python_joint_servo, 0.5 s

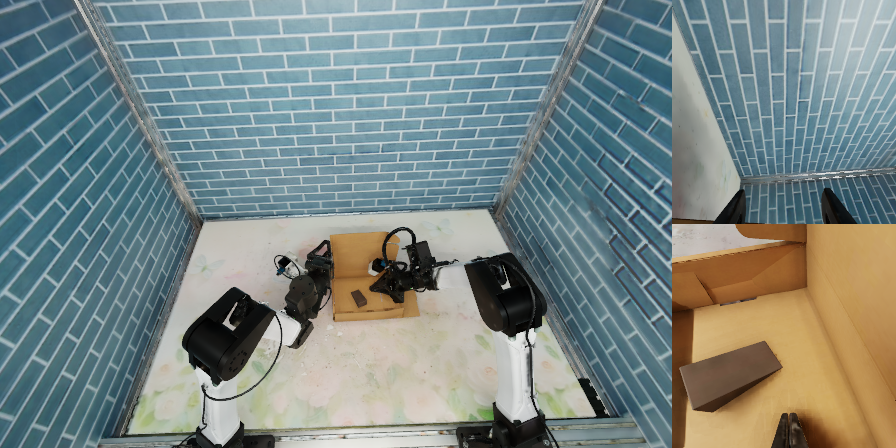R joints 16 123 68 -1 -46 -48, 409 -62 16, 17 81 -57, 98 -21 0, 0. L joints -34 111 42 74 -18 -86, 439 76 180, 96 -28 8, -7 3 100, 49. Camera -115 43 857, 69 0 -72, -3 -100 -3
right.servo_j([0.287, 2.141, 1.179, -0.010, -0.810, -0.831])
right.gripper.move(0.000)
left.servo_j([-0.591, 1.939, 0.738, 1.296, -0.307, -1.507])
left.gripper.move(0.049)

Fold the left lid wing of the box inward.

right.servo_j([0.260, 2.046, 1.131, -0.031, -0.818, -0.810])
left.servo_j([-0.558, 1.826, 0.622, 1.286, -0.258, -1.342])
left.gripper.move(0.050)
